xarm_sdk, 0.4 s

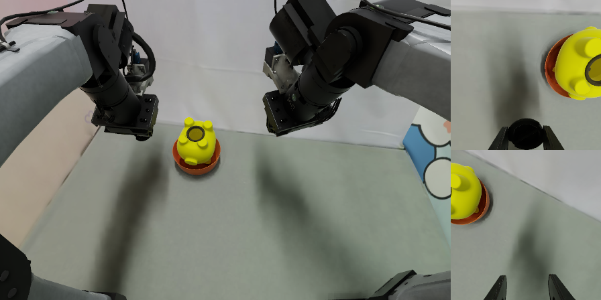R 315 -75 197, 35 12 -93, 30 -95 -1, 40. L 336 199 162, 25 -5 -97, -15 -99 1, 33. Camera 3 49 561, 57 -4 -82, -4 -100 1
right.set_servo_cartesian([314.5, -74.6, 197.0, -179.6, -21.5, 17.5])
right.set_gripper_position(366)
left.set_servo_cartesian([336.5, 199.0, 162.2, 179.5, -15.0, -8.4])
left.set_gripper_position(306)

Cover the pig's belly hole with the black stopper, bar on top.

right.set_servo_cartesian([308.6, -118.5, 193.3, -179.8, -21.1, 10.5])
right.set_gripper_position(365)
left.set_servo_cartesian([366.4, 111.8, 148.5, 180.7, -18.4, -13.4])
left.set_gripper_position(211)
